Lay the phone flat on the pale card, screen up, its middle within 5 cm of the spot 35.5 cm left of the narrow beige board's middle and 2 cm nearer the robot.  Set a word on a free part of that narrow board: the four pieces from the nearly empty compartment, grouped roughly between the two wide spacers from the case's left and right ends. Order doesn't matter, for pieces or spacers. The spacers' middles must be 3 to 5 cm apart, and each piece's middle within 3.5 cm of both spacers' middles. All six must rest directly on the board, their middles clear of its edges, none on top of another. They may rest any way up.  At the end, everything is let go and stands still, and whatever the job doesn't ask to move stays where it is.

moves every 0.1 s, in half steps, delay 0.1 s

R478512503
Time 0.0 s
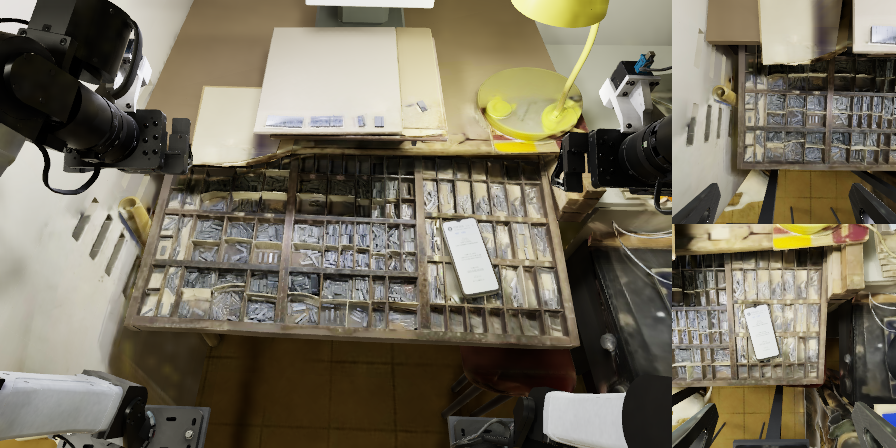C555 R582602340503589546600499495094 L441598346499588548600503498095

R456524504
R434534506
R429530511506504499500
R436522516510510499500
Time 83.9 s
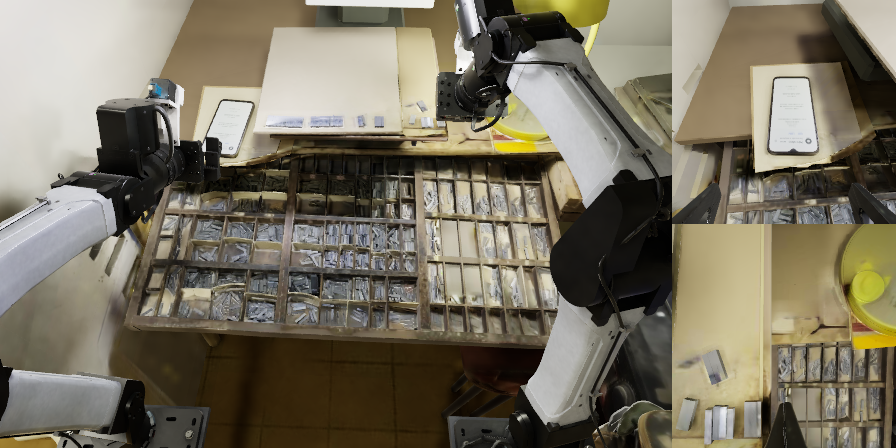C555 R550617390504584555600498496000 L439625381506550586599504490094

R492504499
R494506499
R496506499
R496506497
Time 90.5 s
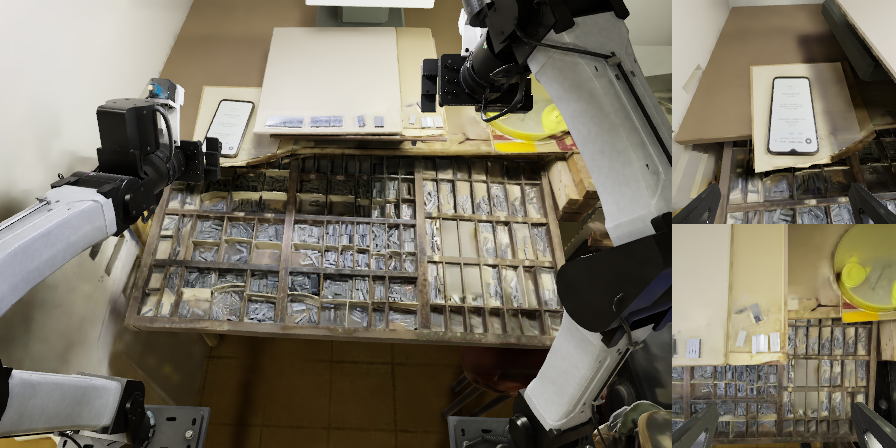C555 R545600375504584554600497497093 L439625381506550586599504490094

R504484487
R505484489
R505484489
R505484489
R505484489
R505484489
R505484489
R505486491
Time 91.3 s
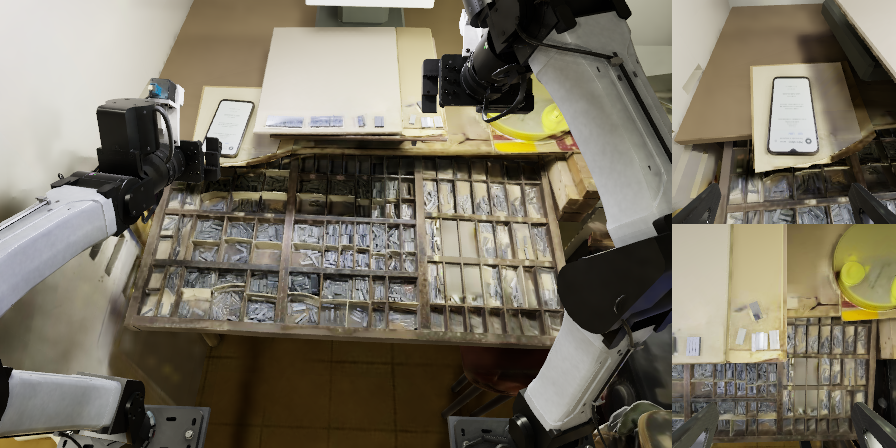C555 R546599374504584554600497497093 L439625381506550586599504490094

R503494494
hold
R500508500
R500508500
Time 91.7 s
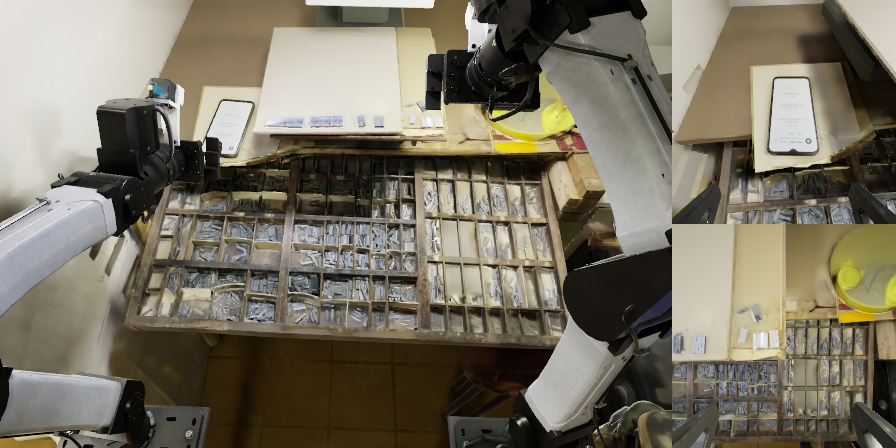C555 R546597373504583556600498496093 L439625381506550586599504490094

R500508500
R500508502
R500508502
R500508502
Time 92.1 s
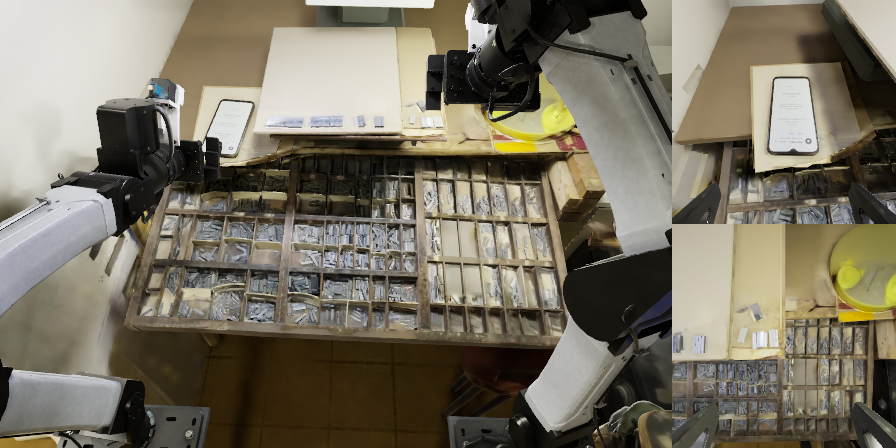C555 R546597373504583556600498496093 L439625381506550586599504490094

R500508502
R500508502
R500508502
R498508502
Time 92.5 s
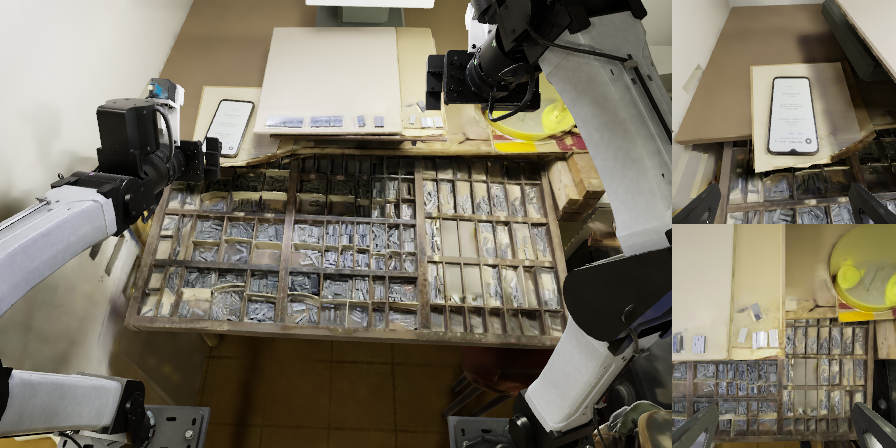C555 R546597373504583556600498496093 L439625381506550586599504490094

R500508502
R500508502
R500508502
R500508502
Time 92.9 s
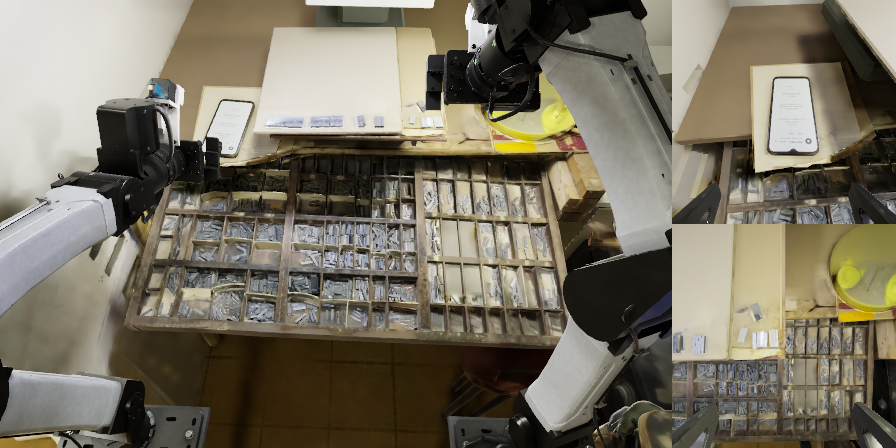C555 R546597373504583556600498496094 L439625381506550586599504490094

R500508502
R500508502
R500508502
R500508502
R498508502
R500508502
R500508502
R500508502
R498506502
done
